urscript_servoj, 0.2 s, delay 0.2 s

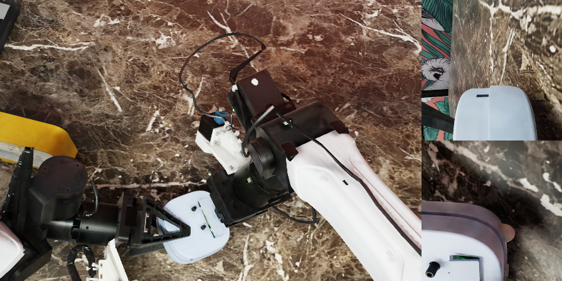R joints 39 118 86 -58 -27 0, 245 2 53, -29 36 -89, 57 -68 -46, 1. L joints -28 102 11 60 48 104, 198 56 44, 15 -93 -33, -22 29 -93, 38. Camera 124 -13 754, 30 8 -95, 25 -97 0
servoj([0.6787, 2.0604, 1.5053, -1.0173, -0.4775, -0.0086]) # right
rq_move(253) # right
servoj([-0.4853, 1.7738, 0.1984, 1.0532, 0.8385, 1.8174]) # left
rq_move(153) # left

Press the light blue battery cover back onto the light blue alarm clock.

servoj([0.6921, 2.0656, 1.4626, -0.9776, -0.4683, -0.0095]) # right
rq_move(255) # right
servoj([-0.4888, 1.7817, 0.1987, 1.0292, 0.8254, 1.8134]) # left
rq_move(197) # left
